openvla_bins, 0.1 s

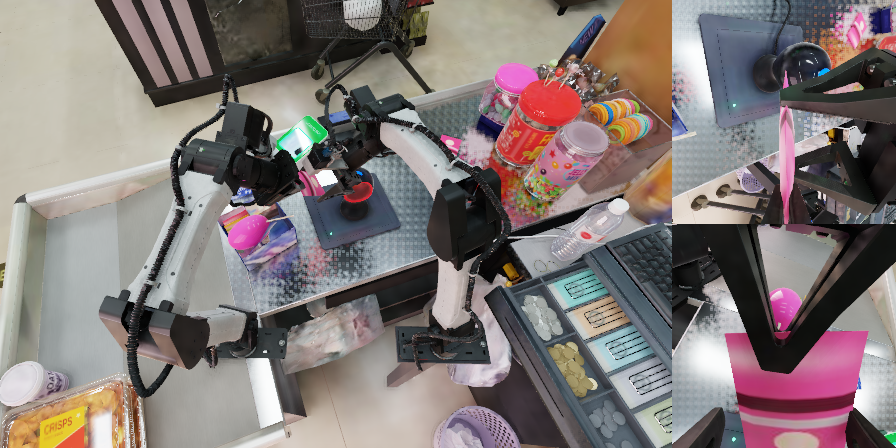R -48 -88 763, -78 50 38, -48 -86 17, 73. L -77 -79 722, 52 7 85, 76 -50 -42, 4. Camera 845, 0 -50 -87

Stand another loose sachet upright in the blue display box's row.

136 123 125 128 129 129 223 122 129 121 126 127 123 5
